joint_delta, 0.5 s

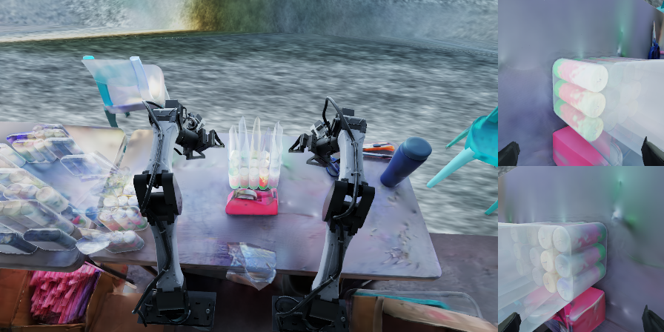R joints -9 137 135 -83 -40 -2, 491 -169 161, 18 63 -76, -2 -77 -64, 92. L joints 7 136 133 -79 41 -2, 496 148 160, 19 -63 -76, 3 -77 64, 92. Camera -86 -9 947, 55 2 -83, 5 -100 1

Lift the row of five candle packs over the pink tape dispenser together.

R508535473547414505500 L492529458563587482500
